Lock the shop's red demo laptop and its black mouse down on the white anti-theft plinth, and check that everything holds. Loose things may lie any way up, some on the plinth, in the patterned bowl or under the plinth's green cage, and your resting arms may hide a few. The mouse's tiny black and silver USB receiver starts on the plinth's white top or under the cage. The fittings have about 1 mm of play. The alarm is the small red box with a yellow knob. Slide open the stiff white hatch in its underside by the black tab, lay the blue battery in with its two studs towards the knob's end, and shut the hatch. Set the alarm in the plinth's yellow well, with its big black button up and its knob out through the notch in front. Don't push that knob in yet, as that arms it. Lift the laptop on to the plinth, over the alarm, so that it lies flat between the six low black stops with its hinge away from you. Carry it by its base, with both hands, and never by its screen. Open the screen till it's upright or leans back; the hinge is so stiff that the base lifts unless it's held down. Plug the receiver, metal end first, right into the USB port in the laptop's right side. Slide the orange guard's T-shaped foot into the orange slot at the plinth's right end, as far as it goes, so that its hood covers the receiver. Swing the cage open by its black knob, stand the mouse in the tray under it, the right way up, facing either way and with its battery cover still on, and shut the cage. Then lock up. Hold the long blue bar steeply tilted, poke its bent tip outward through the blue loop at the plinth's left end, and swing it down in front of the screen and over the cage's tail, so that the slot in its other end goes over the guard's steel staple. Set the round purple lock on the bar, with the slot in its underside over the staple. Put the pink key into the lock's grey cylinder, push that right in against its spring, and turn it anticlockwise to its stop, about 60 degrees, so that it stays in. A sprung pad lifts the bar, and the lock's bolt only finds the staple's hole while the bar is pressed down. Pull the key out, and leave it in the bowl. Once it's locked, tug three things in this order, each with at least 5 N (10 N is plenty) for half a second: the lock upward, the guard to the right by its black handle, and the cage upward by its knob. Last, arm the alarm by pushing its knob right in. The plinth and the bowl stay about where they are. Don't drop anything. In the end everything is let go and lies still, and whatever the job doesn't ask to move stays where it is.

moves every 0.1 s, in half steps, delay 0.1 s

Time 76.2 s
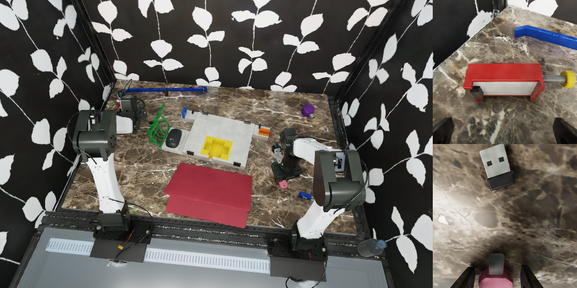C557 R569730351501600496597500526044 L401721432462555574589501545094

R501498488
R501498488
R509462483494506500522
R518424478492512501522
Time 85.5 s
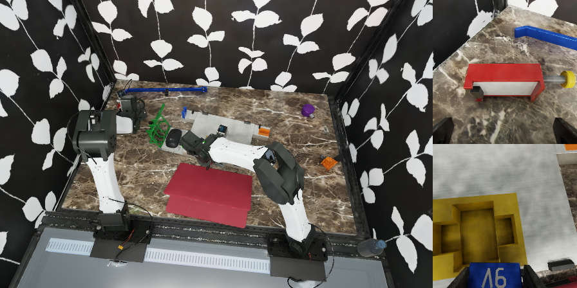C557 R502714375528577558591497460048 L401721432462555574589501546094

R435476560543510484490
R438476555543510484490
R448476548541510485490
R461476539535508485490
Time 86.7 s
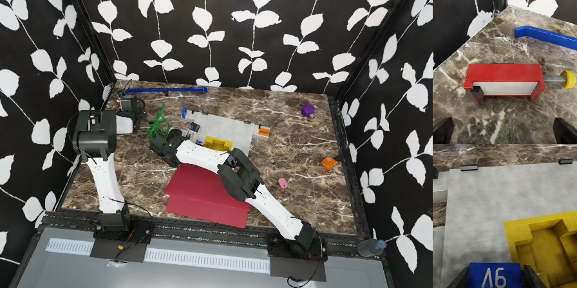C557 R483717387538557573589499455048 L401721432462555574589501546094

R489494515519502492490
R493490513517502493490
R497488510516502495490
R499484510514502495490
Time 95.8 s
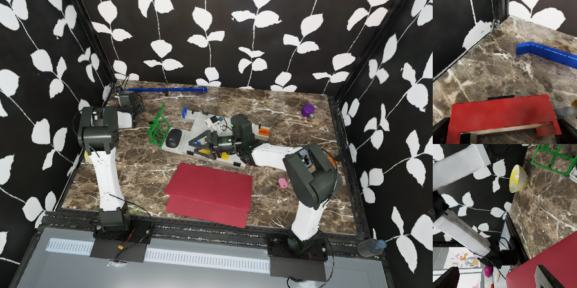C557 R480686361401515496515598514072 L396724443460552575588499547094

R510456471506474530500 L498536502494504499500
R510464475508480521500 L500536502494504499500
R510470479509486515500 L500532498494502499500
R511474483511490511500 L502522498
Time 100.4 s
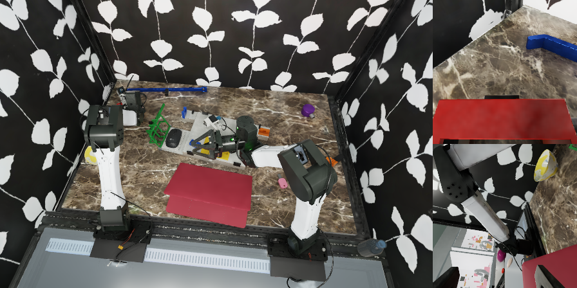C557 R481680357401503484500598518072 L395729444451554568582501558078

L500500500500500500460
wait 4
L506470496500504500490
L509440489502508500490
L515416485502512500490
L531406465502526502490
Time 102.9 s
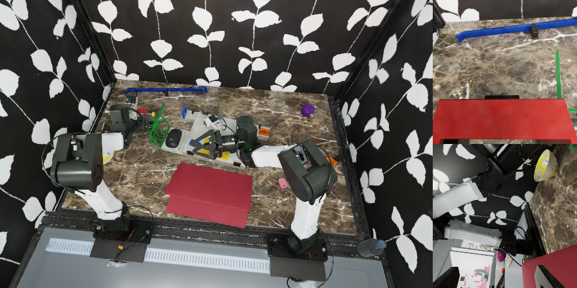C557 R481680357401503484500598518072 L420705412504553585599506491078

L548456450510542503490
L554456443510546503490
L557458439508550503490
L550466444508544503490
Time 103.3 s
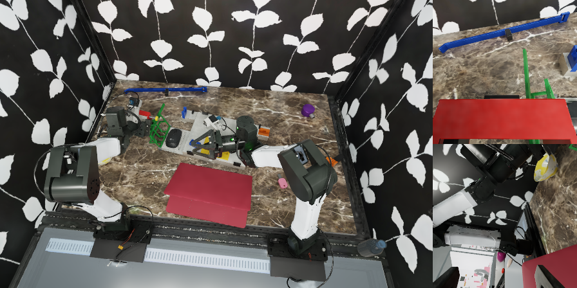C557 R481680357401503484500598518072 L427701404519552583596508473078

L555462439508548503490
L559464433508550503490
L549472440506544501490
L555470435508546501490
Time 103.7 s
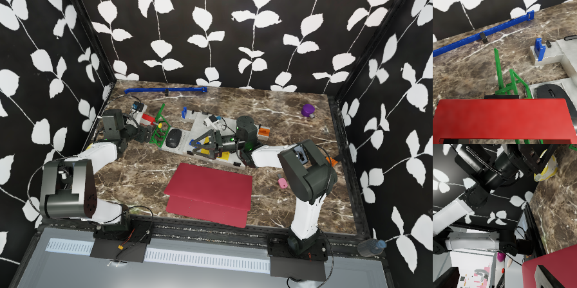C557 R481680357401503484500598518072 L434697396534552579589510455078

L562472429508552501490
L555478435506546501490
L560474429508550501490
L564474422508552501490
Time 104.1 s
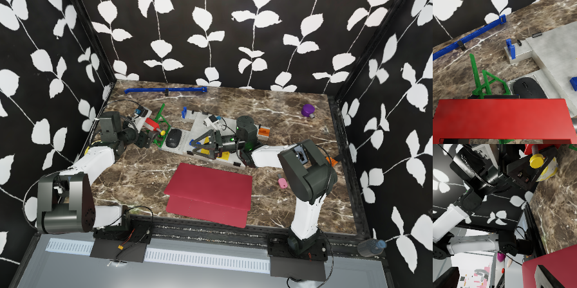C557 R481680357401503484500598518072 L439695389546552572579512440078

L557478433506546500490
L562476427508550499490
L564476422506554500490
L555474433506546500490
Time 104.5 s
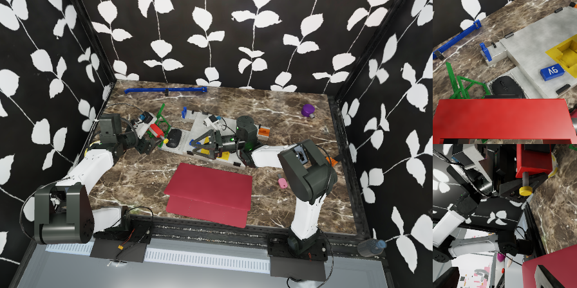C557 R481680357401503484500598518072 L446694381558553562566514426078

L558466429510548499490
L562458427512552497490
L555458437512546497490
L555456435512546495490
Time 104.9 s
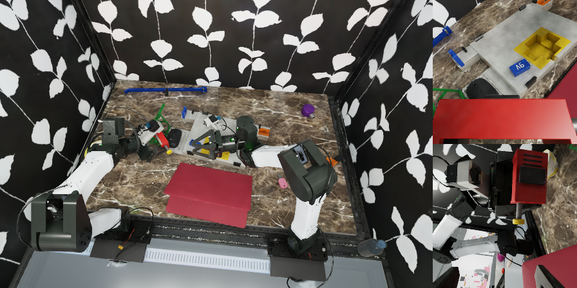C557 R481680357401503484500598518072 L453692372568555549550515415078

L551458438510544495490
L551460436510544495490
L538462451509534493490
L534464455509530491490
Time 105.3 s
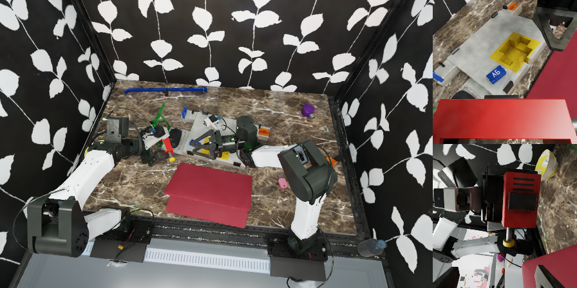C557 R481680357401503484500598518072 L459691365573556538535516408078

L531464457507528491490
L533462459509528491490
L529460463509526491490
L527464466509524489490
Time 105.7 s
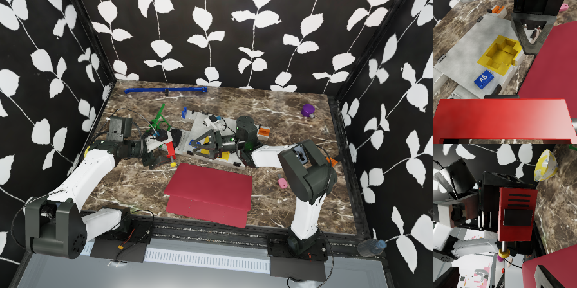C557 R481680357401503484500598518072 L461690361576557532527517405078

L525464466509522489490
L525464468507522489490
L525462468507522489490
L522462472509520489490
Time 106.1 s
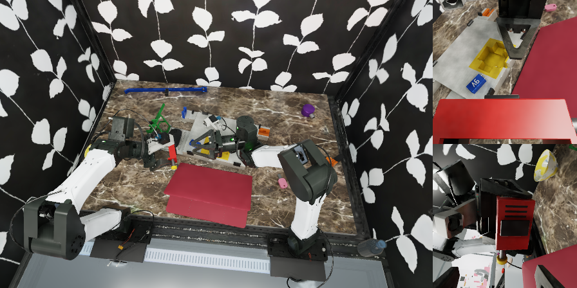C557 R481680357401503484500598518072 L463689359577558527521517404078

L518468476507516487490
L514470481507512487490
L515470483507512487490
L513470483507512487490
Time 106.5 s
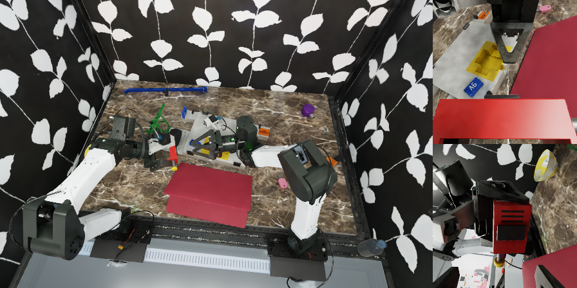C557 R481680357401503484500598518072 L464689358578558526519517403078

L513470483507512487490
L511472485505510490490
L509478489503506492490
L505488494501504494490
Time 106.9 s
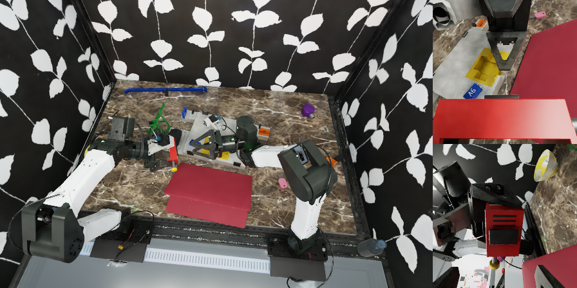C557 R481680357401503484500598518072 L465686356581554524516519403078

L504496498
hold
hold
L498504502
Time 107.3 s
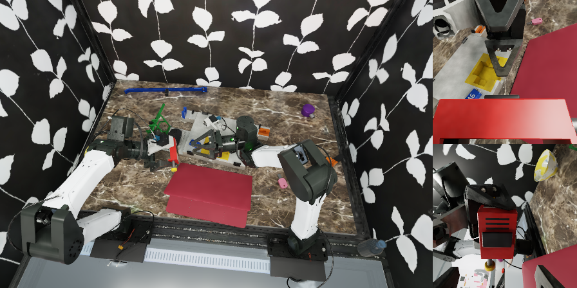C557 R481680357401503484500598518072 L466685355582552523515519403078

L498504502
L498504502
L498504502
L498504502
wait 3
R482500496
R463498489
R451498490
R443498491502500502500
R444498501
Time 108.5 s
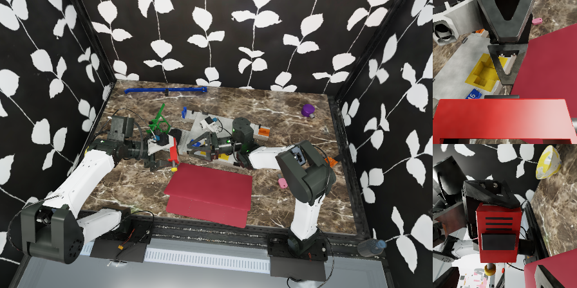C557 R476679354402503483499598519072 L466685356582552523515519403078

R446504506
R457512510
R463514509496504498500
R467512511
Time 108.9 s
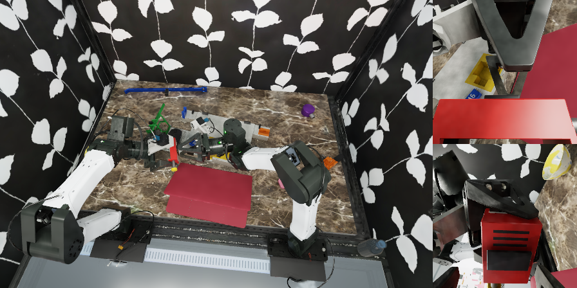C557 R470678353402502483498598520072 L466685356582552523515520403078

R469512511
R469512511
R471514508
R471514508
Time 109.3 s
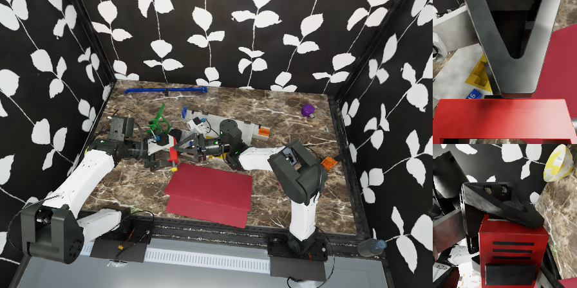C557 R467678353401502483498598520072 L466685356582552523515520403078

R470514506498502498500
R477514508
R481514510
R487514511
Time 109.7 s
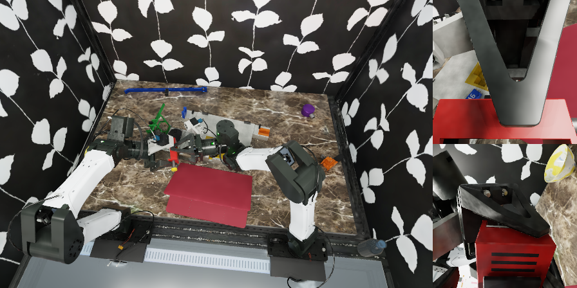C557 R465678352401502484498598520072 L466685356582552523515520403078

R487512511
R487512509
R487512509
R491512507
R494510504
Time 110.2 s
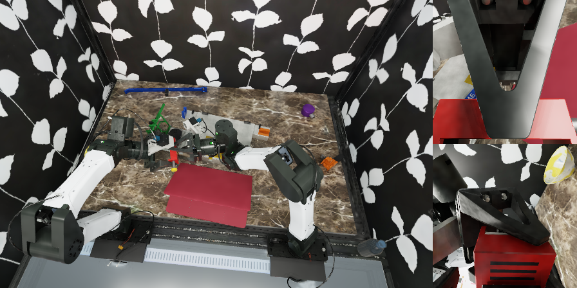C557 R463679353401502484499598520072 L466685356582552523515519403078

R498508502
hold
hold
hold
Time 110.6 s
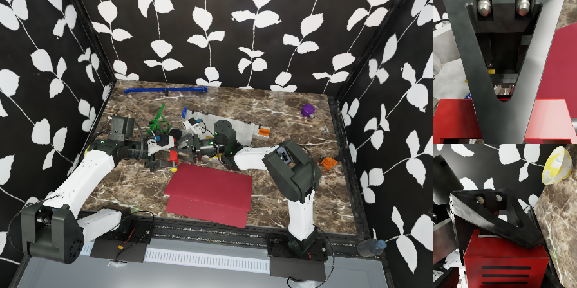C557 R463680353401502484499598520072 L466685356582552523515519403078

R500500500498500500460
R500502500498500500460
R500498498500500502460
R500494496502498502460
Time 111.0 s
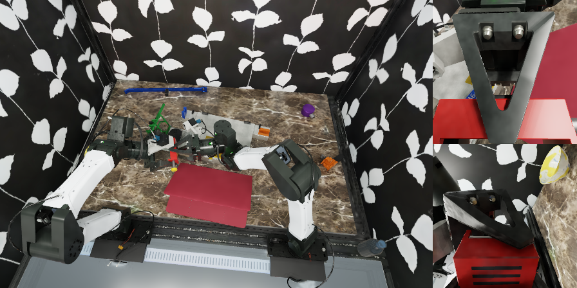C557 R463681354401503485500598518050 L466685356582552523515520403078

R500494496502498502460
R500494496502498502460
R500494498
R500494498
R500494498
R500494498
R500494498
R500494498
R500494498
R500494498
R500494498
R500494498
R500494498
R500494500
R500496498
R500494498 L500500500498500500517
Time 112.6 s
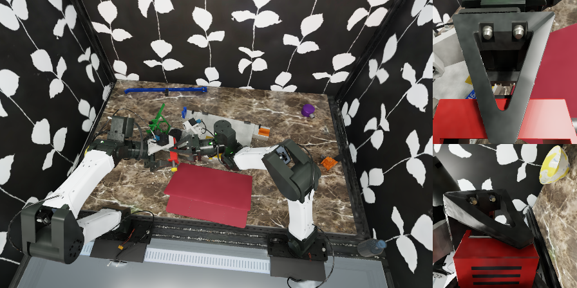C557 R463681354401503485500598518050 L466685356582552523515520403078

R500494498 L500500500498500500517
R500496498 L500500500498500500516
R502500502 L502494502
R504502506 L502490504
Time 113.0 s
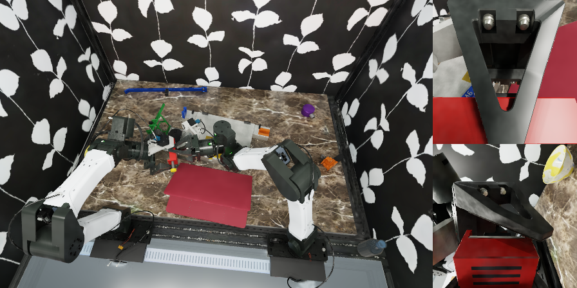C557 R462680353401502484499598520050 L466686355582553522515517403094

R504502506 L502490504
R537476509502510506490 L465468491
R569450508507516513490 L430444478504500500500
R583428505514522521490 L432434451
R578414500518524525490 L461440417502508496500
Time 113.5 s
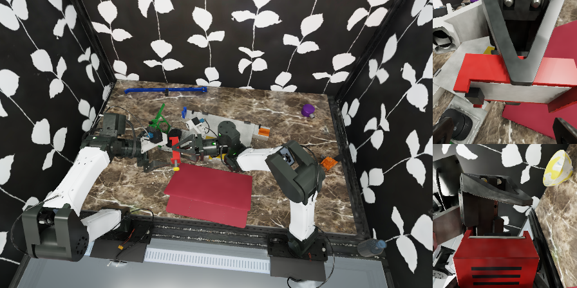C557 R470675354401498490496597522050 L455680357579554530521521405094

R560414495518522525490 L493456390496514494500
R562408497518526529490 L517442386483510489460
R570400500519532531490 L535420393471504488460
R583392505521538534490 L551402417458498483460
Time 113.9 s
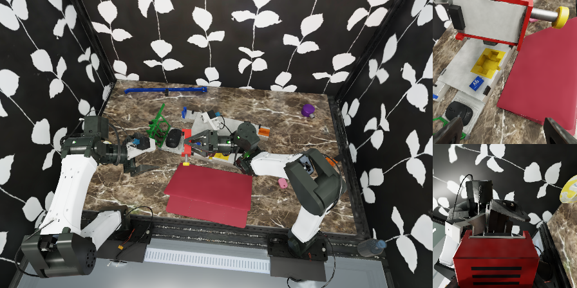C557 R479660351401485497485593534050 L455670343580554526516522404055

R587384505521540536490 L559398439444492483460
R587382505521540538490 L556408469434484483460
R585388507519540539490 L553418490429478488474
R585392511517540537490 L552422502427476490491
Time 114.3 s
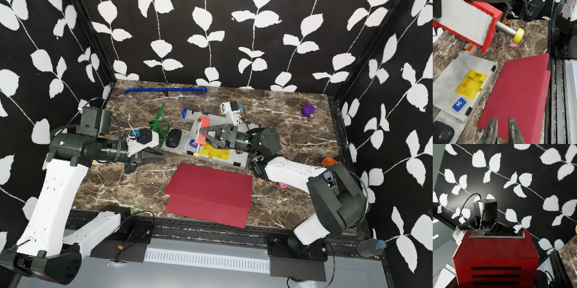C557 R491640350406466509475582551050 L466651335585551514515502401000

R587396511515540537490 L552418504431476490500
R561434515506532526490 L548420504437476491500
R536474517497522516490 L544426502439478491500
R514508525489514507490 L534442499449480494500
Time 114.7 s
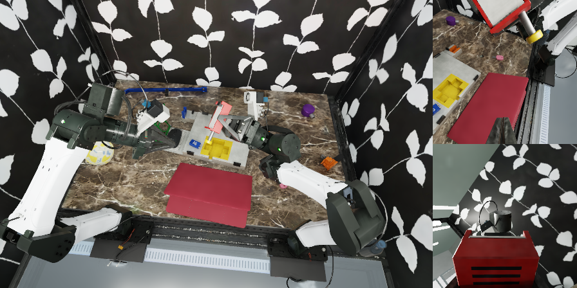C557 R501624348415450515470571564050 L475637336587549505521472406000

R506524528486510501490 L534442499451482494500
R504524526486508501490 L536440499452484496500
R504524526486508501490 L534446501457486495500
R502522524488508499490 L537446505455486496500
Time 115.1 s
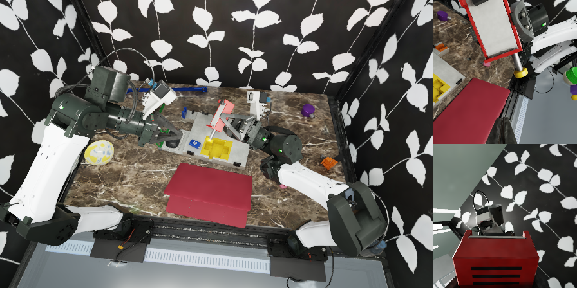C557 R502625349415450518471572563050 L481626336589546501525454415000

R501516518492506499490 L537444507453486496500
R499512512494502499490 L535448507459488495500
R499508508 L532458527459488495500
R496506504 L530468542457488495500
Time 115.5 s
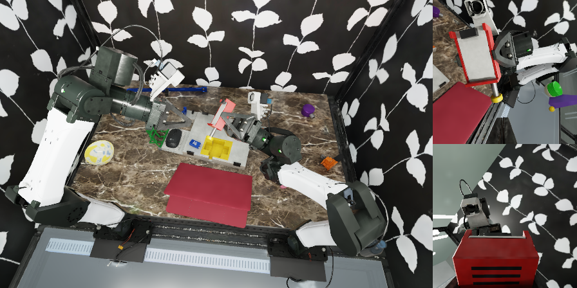C557 R502626351416450522472574561050 L486617338590543498528439425000

L528472546461490495500
L518494545470494496500
L505508536480498498500
L498512530488500497500
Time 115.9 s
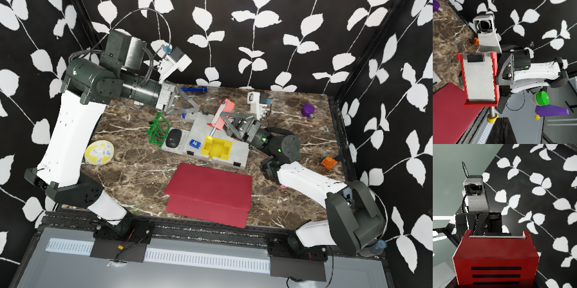C557 R502627352416451523473575561050 L490615347590542497531429436000

L500508526494504497500
R500498496 L502506522498504496500
L504506520500506496500
L501506516
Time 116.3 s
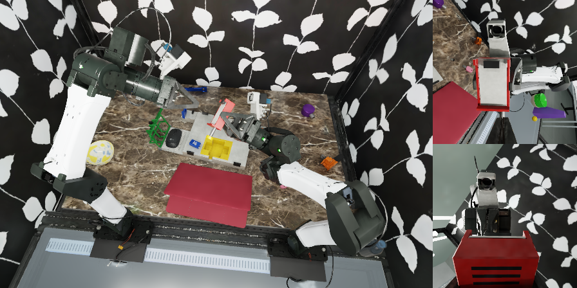C557 R502627352416451523473575560050 L489617351591542496531428439000

L501504516
L501504518
L503504516
L503502510
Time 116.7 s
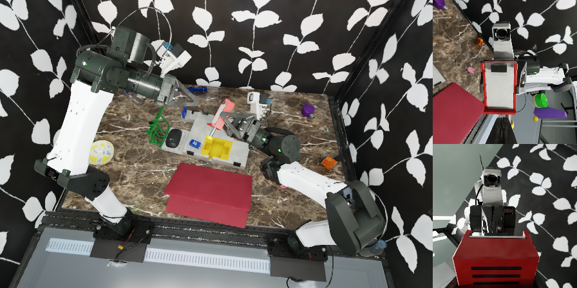C557 R502627352416451523473575560050 L489618353591542496531428438000

L502500506
hold
hold
hold
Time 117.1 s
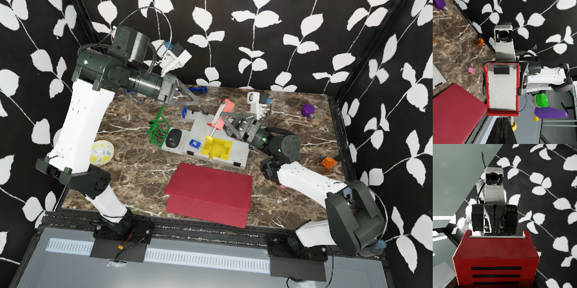C557 R502627352416451522473575560050 L489618354591542496531428438000

hold
hold
hold
hold
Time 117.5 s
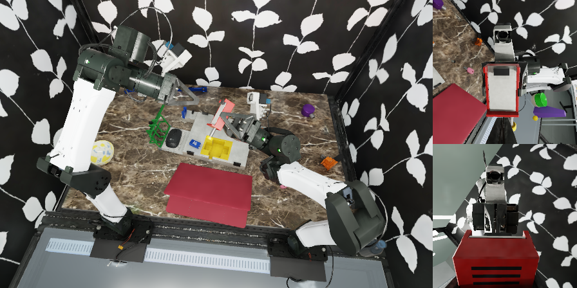C557 R502627351416451522472575560050 L489618354591541494529427438000

hold
hold
hold
L524508504
L547518506500502500500
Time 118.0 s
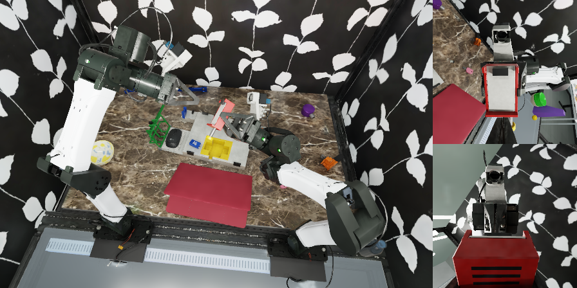C557 R502627351416451522472575560050 L490618354591540494528427438000

L565526511
L569526512498498502500
L553520516500494500500
L540518517500492502500
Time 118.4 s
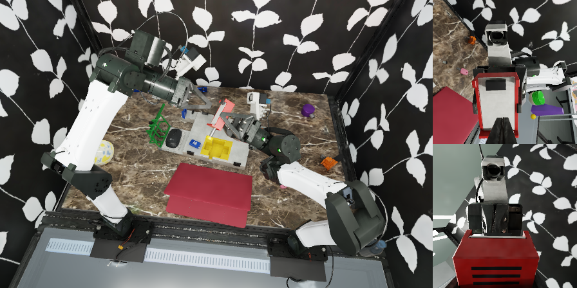C557 R502627351416451522472575560050 L499621353591540489525426437000

L529518516500490502500
L525514510502492502500
L519512506502492502500
L508504505502492502500
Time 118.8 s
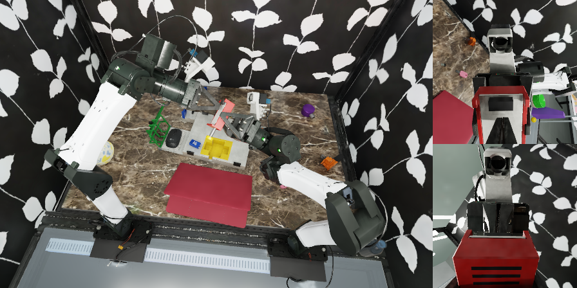C557 R502627351416451522472575560050 L503624355591540489526425439000

R495504492 L502498506504492502500
R489508485 L499496506502494502500
R486512481 L498496504
R484518479 L498496504
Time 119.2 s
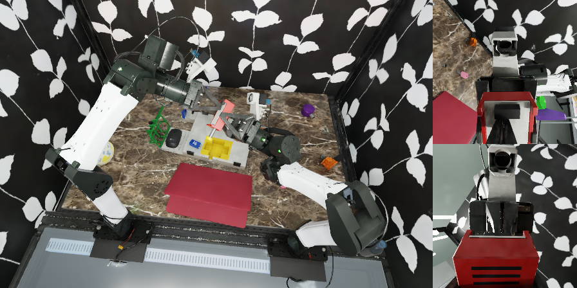C557 R502626350416450523472575560050 L504625355591540490527425439000

R482520475 L500494506
R480524474 L503494508506496500500
R477526470502500496490 L503492512506496498500
R475528468501500494490 L505492512506498498500
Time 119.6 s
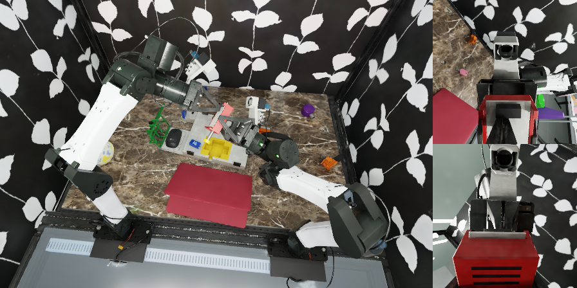C557 R500628348418449525472574561050 L503625354591541489527425440000

R475528468501498494490 L505492514506498498500
R475528470501498494490 L505492514506498498500
R476530472501498494490 L505496514506498498500
R473532470501498492490 L505498514
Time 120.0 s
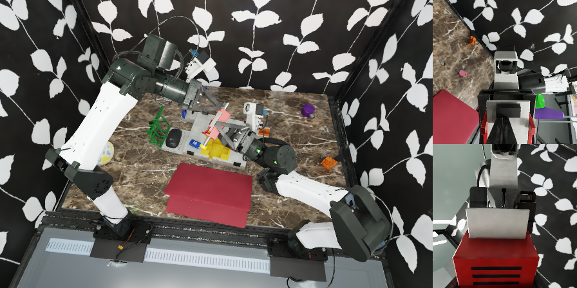C557 R499629345419448526473574561050 L503624355591540489526425440000

R473532470501496492490 L505498514
R474532472501496492490 L505498514
R476528476501496492490 L505498514
R476528474501494492490 L505498510
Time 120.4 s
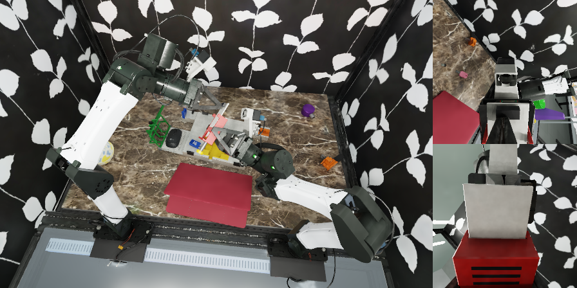C557 R496632342418449527473575561050 L504623357591539491526426438000

R480522478501496494490 L502504502
R484522481 L500504496496502504500
R491518491 L497504492
R496514496 L495502490
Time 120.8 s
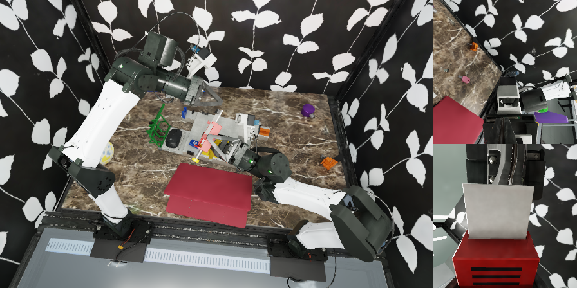C557 R493634338416451523473575560050 L505623358592539492526427437000

R498510502 L495506488
R498508502 L495504490
R498510502 L498502494
R498510502 L500498496
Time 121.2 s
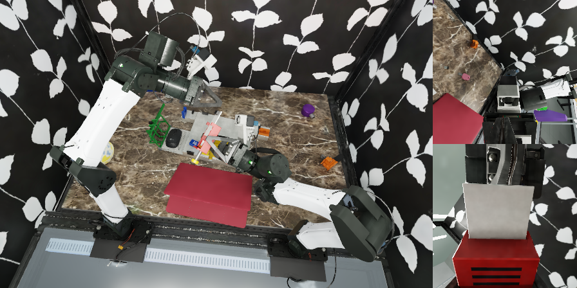C557 R493634338416451523473575561050 L504624357591541491527426439000

R498508502 L500496498
R500504502 L500496498
hold
hold
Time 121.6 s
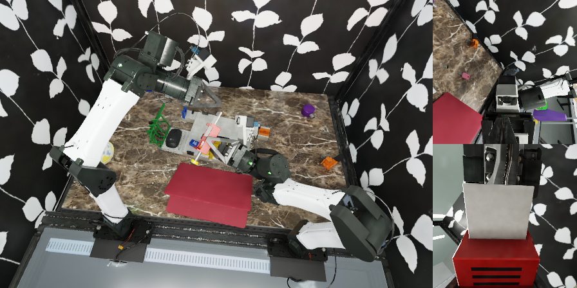C557 R493635338416451524474575561050 L504624357591541491527426439000

hold
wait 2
L488494503
L476486506
L457492490502498498500
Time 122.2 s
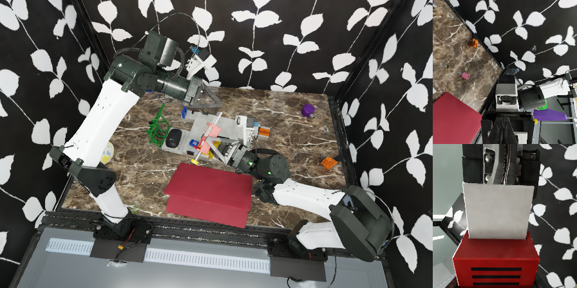C557 R493635338416451524474575561050 L503623357591541491527426438000

L448502476
L451512464
L457498459
L465496461504500496500
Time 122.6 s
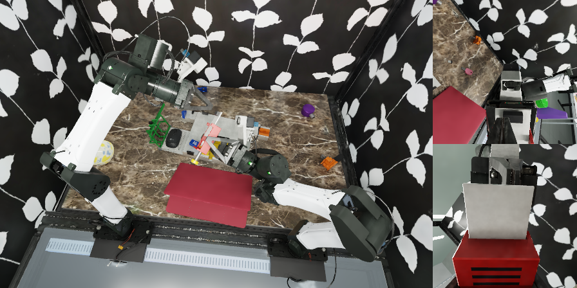C557 R493635338416451524474575561050 L497624354591541492528426438000

L469502468
L476504476
L481500484
L483500487502498496500
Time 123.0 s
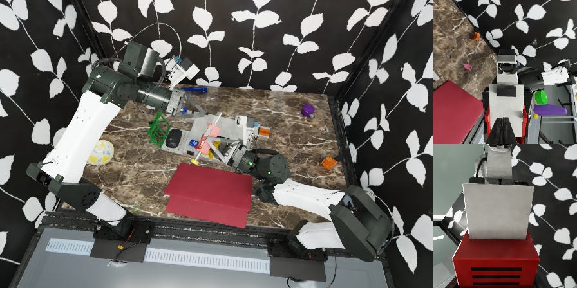C557 R493635338416451524474575561050 L493626349591542492529426439000

L483500487
L483498485504498496500
L483496485
L487494489
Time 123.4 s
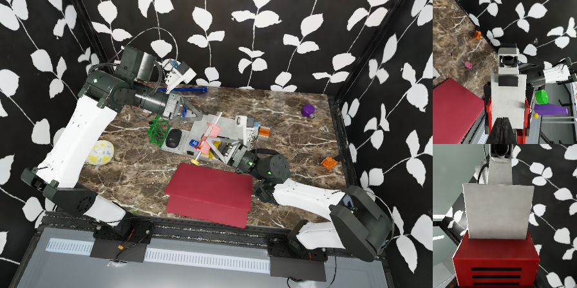C557 R493635338416451524474575561050 L491627347591542493529427439000

L492494495
L494496499
L496496500
L496496498
L494496499
L496496498
